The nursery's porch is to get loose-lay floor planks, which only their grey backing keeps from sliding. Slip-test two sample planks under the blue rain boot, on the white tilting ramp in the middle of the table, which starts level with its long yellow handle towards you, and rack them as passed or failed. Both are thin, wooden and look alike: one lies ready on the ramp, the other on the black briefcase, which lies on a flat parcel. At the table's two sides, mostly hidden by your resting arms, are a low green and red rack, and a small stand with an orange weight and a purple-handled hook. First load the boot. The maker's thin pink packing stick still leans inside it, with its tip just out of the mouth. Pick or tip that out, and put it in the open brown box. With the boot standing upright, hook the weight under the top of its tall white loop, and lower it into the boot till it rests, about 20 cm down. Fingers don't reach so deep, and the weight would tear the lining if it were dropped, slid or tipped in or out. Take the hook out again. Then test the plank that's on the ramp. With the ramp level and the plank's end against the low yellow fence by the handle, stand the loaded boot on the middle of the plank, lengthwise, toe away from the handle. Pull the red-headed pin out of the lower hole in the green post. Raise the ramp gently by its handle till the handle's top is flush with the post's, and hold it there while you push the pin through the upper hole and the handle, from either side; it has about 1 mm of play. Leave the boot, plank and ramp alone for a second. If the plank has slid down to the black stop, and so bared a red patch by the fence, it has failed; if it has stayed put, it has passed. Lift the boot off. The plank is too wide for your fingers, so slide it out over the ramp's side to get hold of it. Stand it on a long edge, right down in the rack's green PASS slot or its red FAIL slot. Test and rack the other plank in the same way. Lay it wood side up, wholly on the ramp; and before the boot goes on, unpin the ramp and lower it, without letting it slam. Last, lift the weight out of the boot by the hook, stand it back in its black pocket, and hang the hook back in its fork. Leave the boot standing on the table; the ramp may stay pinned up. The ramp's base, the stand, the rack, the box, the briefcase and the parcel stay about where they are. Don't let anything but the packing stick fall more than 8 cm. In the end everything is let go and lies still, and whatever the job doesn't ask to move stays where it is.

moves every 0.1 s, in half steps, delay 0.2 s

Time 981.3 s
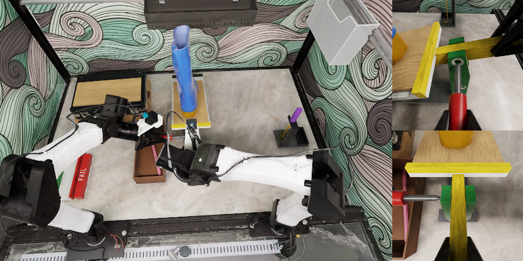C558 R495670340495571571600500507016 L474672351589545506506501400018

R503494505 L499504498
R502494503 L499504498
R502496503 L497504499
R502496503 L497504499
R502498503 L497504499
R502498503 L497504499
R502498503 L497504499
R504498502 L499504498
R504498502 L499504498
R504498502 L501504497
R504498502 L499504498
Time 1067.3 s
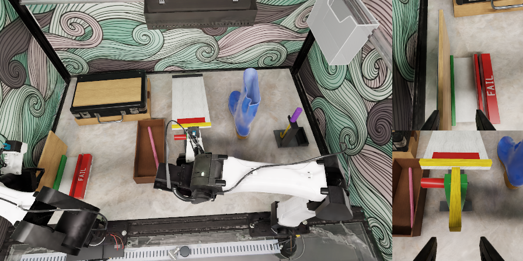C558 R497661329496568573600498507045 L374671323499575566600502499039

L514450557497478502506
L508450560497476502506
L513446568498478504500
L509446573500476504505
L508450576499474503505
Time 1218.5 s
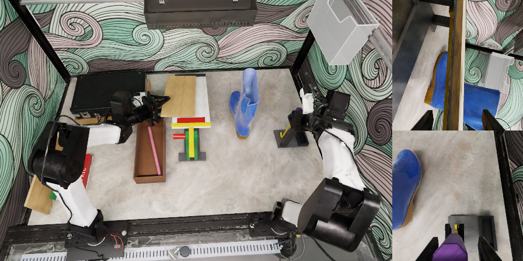C558 R588672372496572569600499506042 L473677393577524559509404527040

R498502501498500501480 L500484512503498498470
R502502499500500500481 L499488507503498498480
R502502499500500500481 L499490507503498498493
R502502499500500500481 L498494505503498501494
L498482504501498502494
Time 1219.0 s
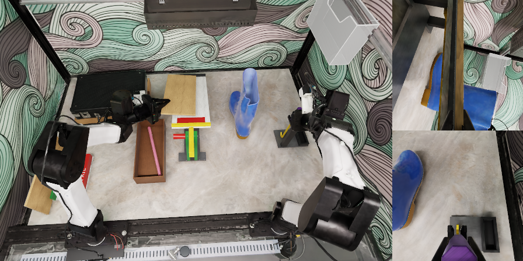C558 R587672373495572569600500507020 L473675394577523560508404526008

L497468502
L494454501
L494448501
L493444499
L494446497507498501494
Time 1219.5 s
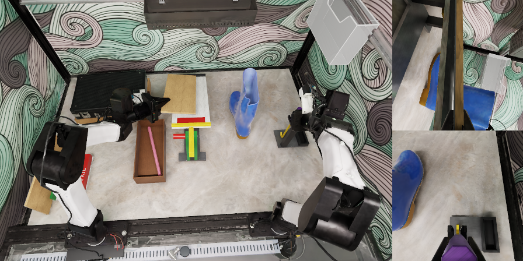C558 R587672373495572569600500507020 L473674394577524560508405529008

L495446496509500500494
L495442496511500499494
L495438496511502499494
L497434495512502498494
L497432495512502498494
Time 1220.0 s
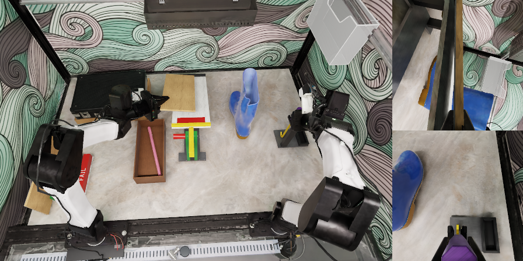C558 R587672373495572569600500507020 L473672394575527560509405531008

L497434495514502497494
L498440497514502497494
L498444497514502497494
L498446497514502497494
L496446498514502497494
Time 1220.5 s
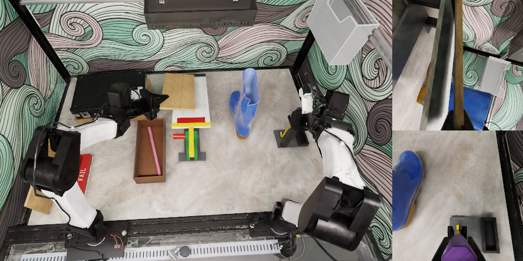C558 R587672373495572569600500507020 L473670394575528560509406532008

L499444498516502496494
L501448497514504497494
L502464499512504498494
L502482499506504499494
hold
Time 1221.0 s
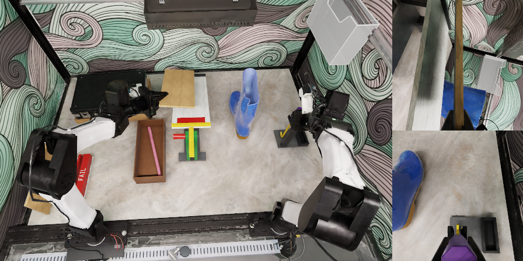C558 R587672373495572569600500507020 L473663394575524561508404527008

hold
hold
L498504501
L498504501
L498504501
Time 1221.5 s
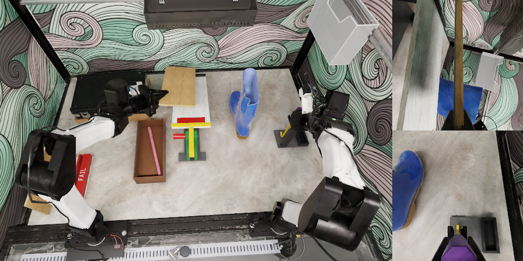C558 R587672373495572569600500507020 L473663393577523560508404526008

L498504501
L498504501
L498504501
L498504501
L498504501
L500504500
L500504500
L500504500
L500504500
L500504500
L500504500
R498496501 L494490497
R499490503 L484474493499500503494
R499484503 L475456489500500504494
R502478503 L470440483501500506494
R502470503 L464424472504502511494
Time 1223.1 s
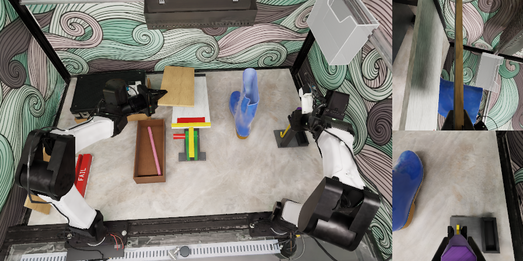C558 R587672373495572569600500507020 L471662394576524561509404527008

R502464503 L460424463504504516494
R502458508 L453436449501504522494
R503452510 L449452439497506527494
R504452511505500497490 L463476447494506522494
R504456511507500496490 L463484443493506525494
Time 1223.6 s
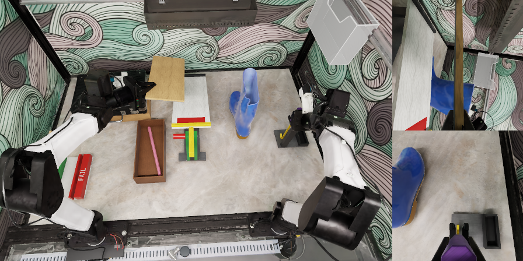C558 R587672372494574567600502507020 L463648390573526563516404521008

R504462511507500496490 L459490436492506530494
R504466511508500498490 L460488438492506527494
R503466517508500498490 L456480431497506531494
R503466521508500498490 L454484423498506533494
R504468523508500498490 L458494425495506532494
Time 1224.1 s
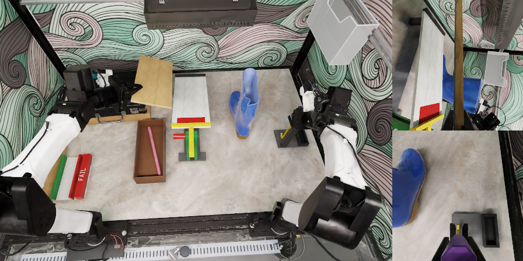C558 R587670372494575566600502507020 L453641381569537563533407519008

R501474527507500496490 L451500422496504537494
R500472532509500495490 L446504420496504541494
R500468532510500497490 L451508429496502537494
R502466536511502496490 L445510428497502539494
R502464540512502498490 L442514425499502542494
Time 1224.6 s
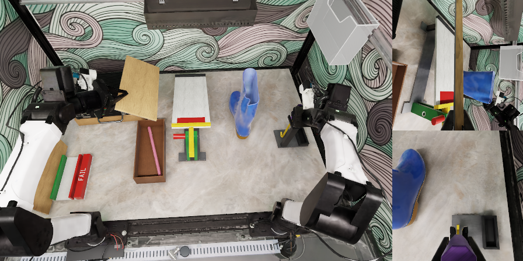C558 R586670374494576565600502507020 L443637369561548563552416515008

R503466537511502496490 L448516433496502537494
R502464547512502498490 L444516430499502539494
R500460557514502497490 L441516428500502541494
R500458557514500497490 L446516437499502535494
R500458562516500496490 L445520435498502538494
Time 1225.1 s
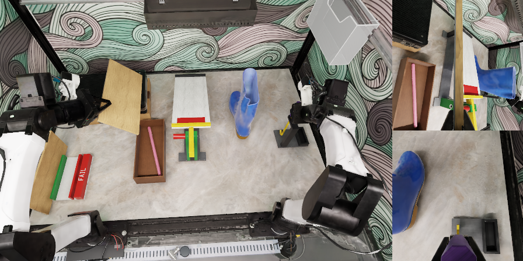C558 R586670378494577564600502507020 L431637360548557566569429511008

R504456564516502496490 L442524434499504539494
R504458560516502496490 L451524442498504533494
R505460545516502496490 L448526437500504537494
R504462532514502497490 L449534435498504538494
R505462525514502497490 L458538441494504531494
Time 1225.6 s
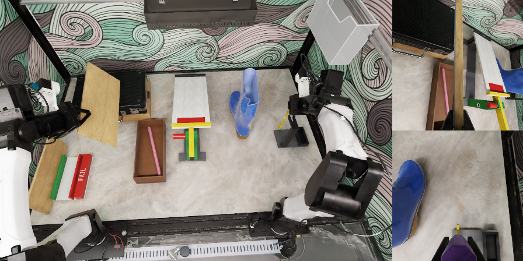C558 R586669385493577564600503508020 L419637352535561571582444508008

R486452528514502497490 L457546440494504533494
R466446529514502497490 L454550439493506536494
R467446528514502497490 L462548446491504528494
R465430520514504497490 L469548442490506531494
R467412512514506497490 L473550440489508534494
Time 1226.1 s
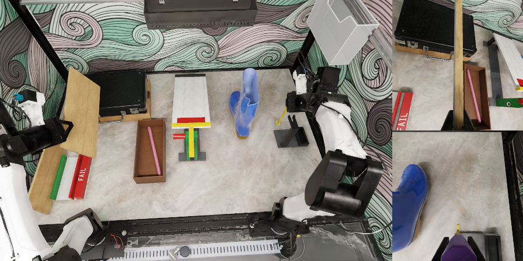C558 R581667387492576565600502509020 L406640342516564576594467508008

R469408511517506497490 L476550442488506527494
R480392502520506498490 L482548444487506526494
R497386490520506498490 L487548445486508524494
R503374485521506500490 L486552443484506525494
R501368481522506499490 L489560440482506524494
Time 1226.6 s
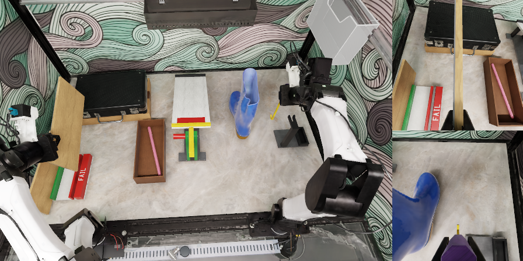C558 R576657387494574567600501508020 L398643334501565576599490507008

R502370478521504500490 L492568440481508522494
R502374476519504501490 L494574441480508521494
R504406482516504500490 L505558456484508512494
R500410479514502501490 L511560466486510503494
R501406477514504501490 L512564473488510500494
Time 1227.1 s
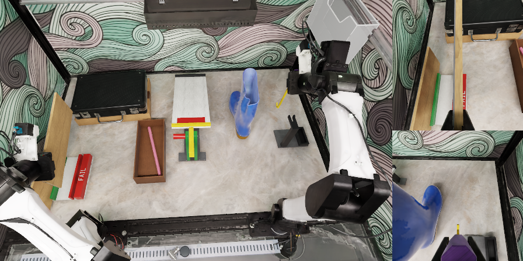C558 R576637385495569573600500507020 L392651324486567572599512508008

R501386477519504501490 L511574471490508499494
R495378475522502502490 L515570478494508494494
R490388474520502503490 L518562487498510492494
R484396472518502504490 L519556494501510490494
R469406474518502504490 L520554498503510489494
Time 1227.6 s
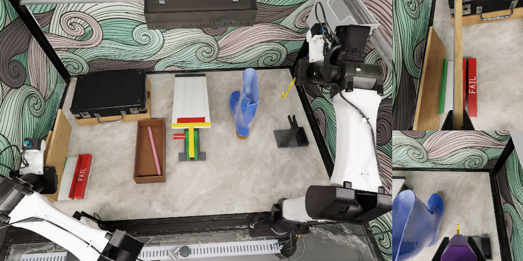C558 R575620380496563578600499506020 L390661318481571568598519507008

R457414474520502503490 L519552496503508489494
R448420472520502503490 L520550498504508486494
R442424471523506503490 L522536502504506486494
R438422468526510501490 L525522504504506486494
R447428470526510501490 L527512508506506485494
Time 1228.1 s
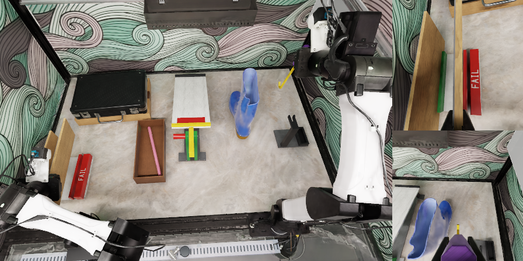C558 R567608376493558581600500509020 L388669317481572567598520505008

R456438475524514502490 L529512507505506484494
R470448483523518503490 L531512506504504482494
R473454488521518504490 L531514506504504482494
R483458491519516505490 L527514503504504482494
R493462495519516505490 L523510501503502485494
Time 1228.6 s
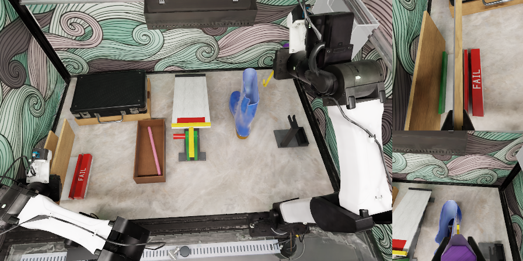C558 R551604372493554584599498510020 L388670317482571568598521504008

R494462497519514505490 L518506499500502488494
R492464498519512505490 L511504499499500494494
R492462498519512505490 L504502500
R493462499517510506490
R493462499517510506490
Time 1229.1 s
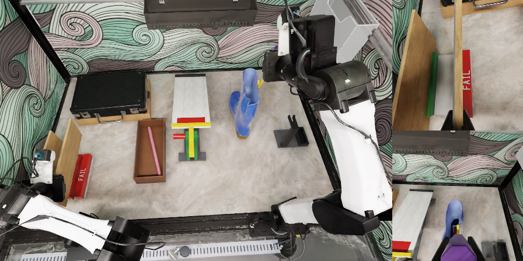C558 R547604370496553585600497507020 L392671317487571569599515503008

R492462502517510506490 L496502498
R497464502517508506490 L496502498
R500464504517508506490 L496500498
R506466506516508507490 L496500498
R504466507516506507490 L496502498
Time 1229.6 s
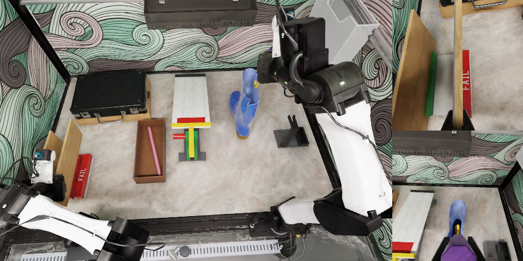C558 R545603370498552585600496505020 L392671317488571569599514503008

R503466505516506507490 L496500498
R501466506516506507490
R501468506515504506490
R502474503512502505490
R502480499509502504490
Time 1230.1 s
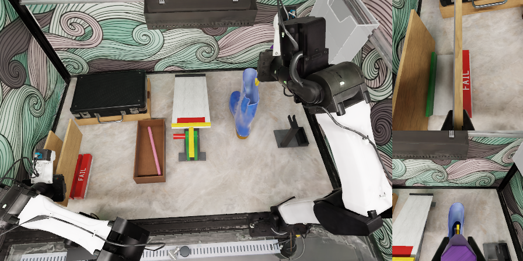C558 R545602371499549587600497503020 L392671317488571569599514503008

R502488496
R502494496
hold
R498506501
R498508501
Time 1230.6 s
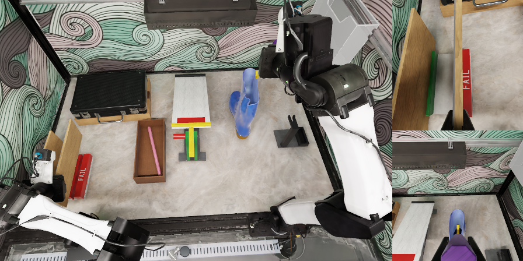C558 R546598371499544590600500502020 L392671317487571569599514503008

R498508501
R498508501
R498506501
R498504501
hold
hold
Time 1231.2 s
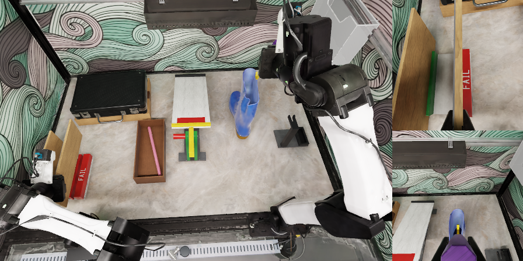C558 R546599371499545589600499502020 L392671317487571569599514503008

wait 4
L498506501
L497512502
L497512502
L496518500
L496520500
L497520499
L497520499
L497520499
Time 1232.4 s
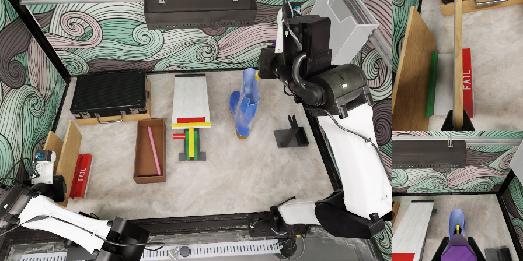C558 R546599371499545589600499502020 L391673317487571569599514503008

L497520499
L498518501
L498516501
L500516500
L500514500
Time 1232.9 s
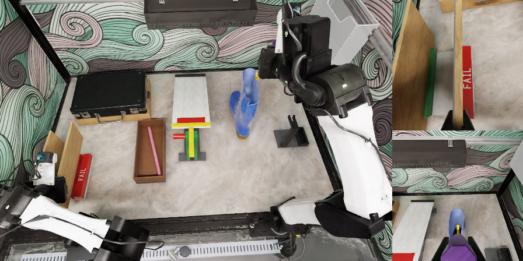C558 R546599371499545589600499502020 L391676317487572569599514503008

L500510500
L503508501
L504508500
L507508501
L507510501
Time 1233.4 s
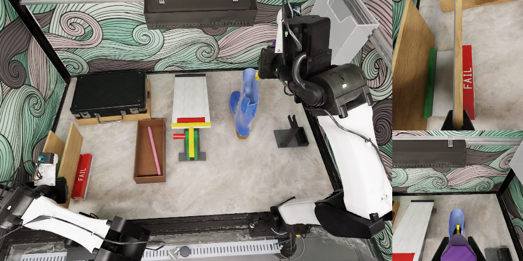C558 R546599371499545589600499502020 L391677317487571569599515503008

L509510500
L509512500
L511510499
L512512500
L509514500501500493494
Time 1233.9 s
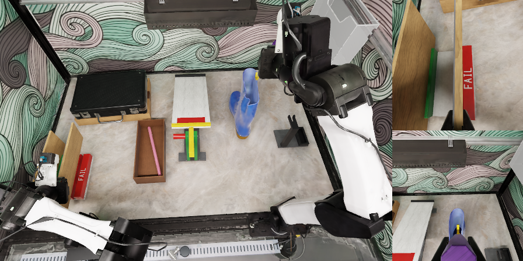C558 R546599371499545589600499502020 L391677317486571569599517503008

L504518500500500491494
L500520500499500487494
L497520499500500484494
L494520501500502484494
L495516503502502487494
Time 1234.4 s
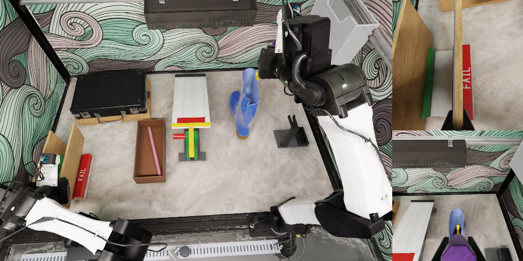C558 R546599371499545589600499502020 L391678317487572569599514503008

L497514506503504489494
L497514506503504489494
L497516506503504489494
L497518506501504490494
L499514507501504493494
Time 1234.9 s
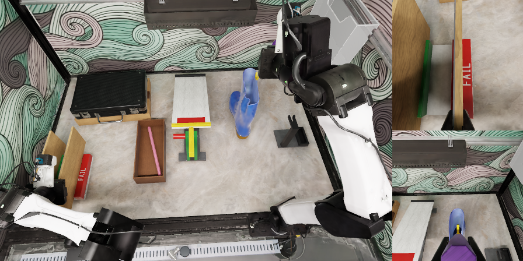C558 R546599371499545589600499502020 L389682317493575566600506503008

L499516507501502493494
L498518505499502494494
L498518505
L498514505
L499512503
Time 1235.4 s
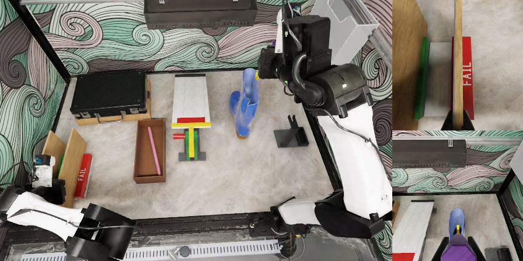C558 R546599371499545589600499502020 L388684317497576565600502503008

L501510502
L501510502
L501508502
L501508502
L500506500
L502504499
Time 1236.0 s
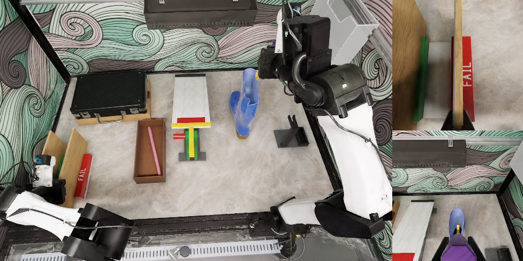C558 R546599371499545589600499502020 L388684318497575566600502502008

hold
hold
hold
R500522509491500500490 L502500499499500498526
R499544519484498500490 L502500499499500498526
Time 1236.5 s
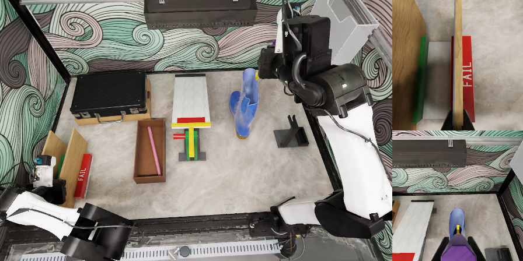C558 R546599371499545589600499502020 L388685318497575566600501502008

R501570530474498499490 L502502499499500498520
R502588536469500499490 L506502499
R502602536464500497490 L506502499
R503608533462500498490 L506502499
R504606528463500500490 L507482496
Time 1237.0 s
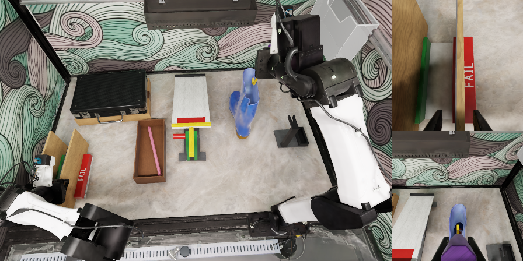C558 R545607375498554584600499503020 L387685318496575566600503502032

R507604524466500501490 L506462494
R504596516473500501490 L505436493
R503590510479502500490 L504420491
R502580503489502501490 L516416496503500498500
R502566503 L528416500504500495500
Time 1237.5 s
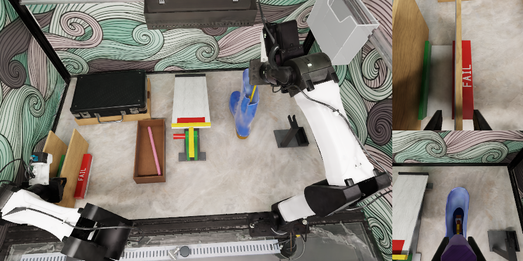C558 R545628379498572570600498505020 L387677318496575566600503502032

R504534502505504504490 L529442502505500493500
R505516502510504506490 L537440509508500493500
R506514503510504506490 L546438516511500491500
R507520501507504505490 L540440519510500494500
R507512501506504503490 L535440517511496496500
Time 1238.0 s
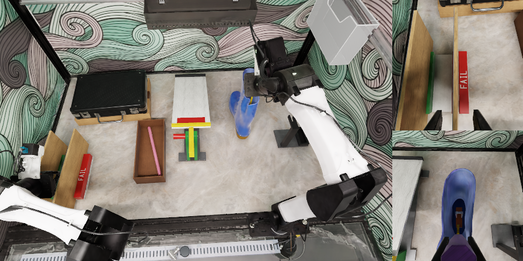C558 R545639380499574567600498505020 L391664318497574568600503501032

R506500503506504503490 L531448515510494494500
R507492501506504503490 L527450515510494494500
R509492500506504503490 L520454511509494495500
R510494497504504502490 L513466507507494496500
R510494497 L510472506505494497500
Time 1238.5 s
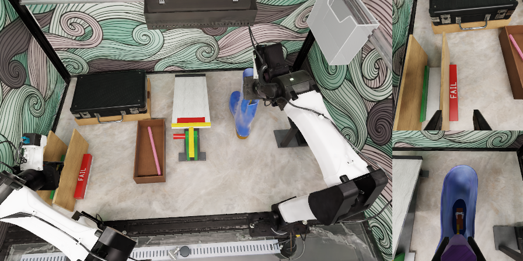C558 R544642380498574567600498504020 L397655321498569572600503500032

R507496496 L509474504503494498500
R505500497 L509472504504496500500
R504502500 L505472504504494502500
R504504500 L504476502504494502500
L504476502505494504500
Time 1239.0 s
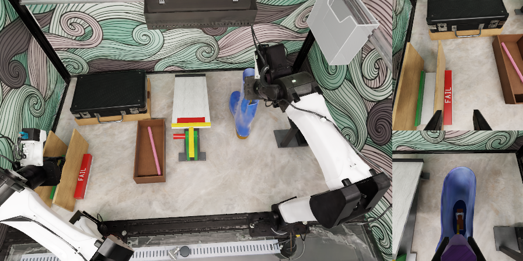C558 R545641379498573569600499504020 L400650323500567574600500500032

L497478502503494505500
L494482501501494506500
L489484501502494508500
L488488500502494508500
L487488501502494508500
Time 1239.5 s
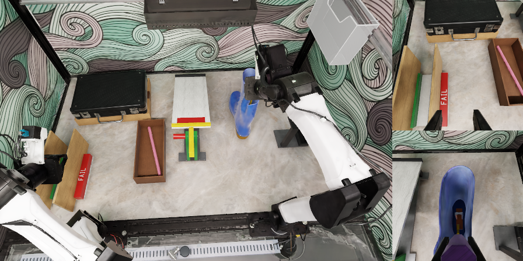C558 R545641379498573568600499503020 L402649324501566575600498500032

L488488500502494508500
L488488500502496508500
L493492499501498506500
L496496500
hold
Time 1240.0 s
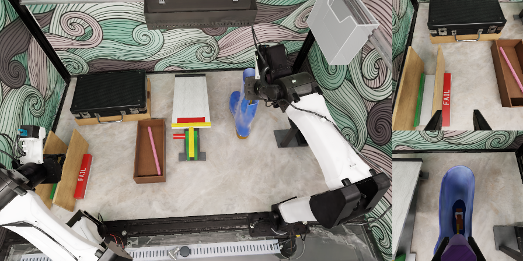C558 R545641379498573568600499503020 L401648324498566575600500502032

hold
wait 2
R501500506
R502502512
R502502515
R500502521
